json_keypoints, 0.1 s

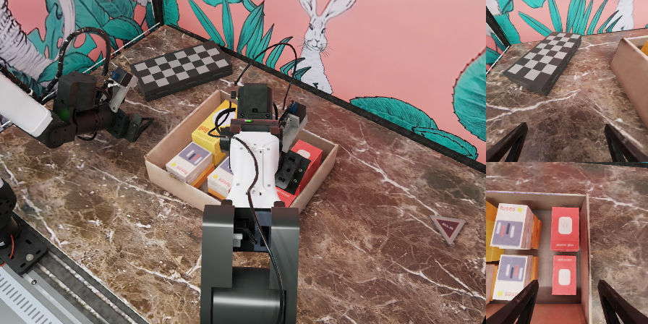R 388 -100 136, 56 1 -83, 5 -100 2, 76. L 385 310 60, 88 1 -48, -4 -99 -10, 95. Camera -98 -377 813, 52 39 -76, 60 -80 0
{"right": {"points": [320.5, -101.6, 235.5, 385.1, -52.3, 135.1, 390.3, -147.8, 137.1]}, "left": {"points": [279.7, 308.2, 117.6, 383.1, 252.8, 54.7, 387.2, 367.0, 65.8]}}

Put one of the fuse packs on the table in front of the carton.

{"right": {"points": [325.0, -32.5, 244.8, 372.4, 12.0, 133.4, 371.5, -82.6, 135.5]}}
